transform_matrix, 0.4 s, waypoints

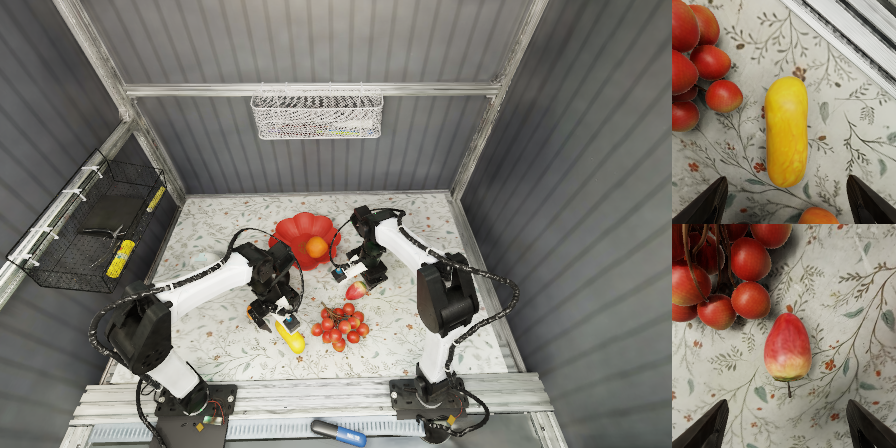R 300 -149 102, -8 15 -98, 88 48 0, 83. L 178 85 95, -27 -21 -94, -63 78 0, 81. Camera -129 -63 893, 63 -1 -78, -2 -100 -1
right matrix: -0.474 0.877 -0.085 0.300 0.864 0.481 0.151 -0.149 0.173 -0.002 -0.985 0.102; gripper: 0.083
left matrix: -0.730 -0.630 -0.266 0.178 -0.593 0.777 -0.214 0.085 0.341 0.002 -0.940 0.095; gripper: 0.081

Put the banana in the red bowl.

right matrix: -0.467 0.881 -0.081 0.297 0.868 0.474 0.149 -0.141 0.170 -0.001 -0.985 0.030; gripper: 0.084
left matrix: -0.728 -0.631 -0.269 0.162 -0.593 0.776 -0.215 0.073 0.344 0.004 -0.939 0.026
